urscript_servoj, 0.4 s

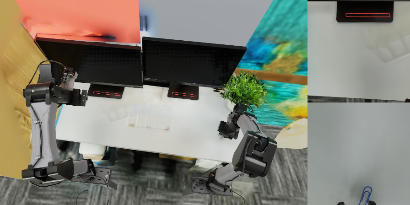R joints -18 95 57 -50 -2 3, 269 -386 29, 4 3 -100, -36 -93 -5, 25. L joints 13 76 99 -84 6 12, 274 359 305, 48 2 -88, 0 -100 -2, 91. Camera -107 -3 966, 51 2 -86, 8 -100 2
servoj([-0.3139, 1.6507, 0.9917, -0.8709, -0.0293, 0.0531]) # right
rq_move(185) # right
servoj([0.2309, 1.3271, 1.7262, -1.4626, 0.1046, 0.2091]) # left
rq_move(2) # left

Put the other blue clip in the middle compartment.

servoj([-0.3159, 1.6340, 0.9543, -0.8384, 0.0104, 0.0789]) # right
rq_move(183) # right
rq_move(1) # left
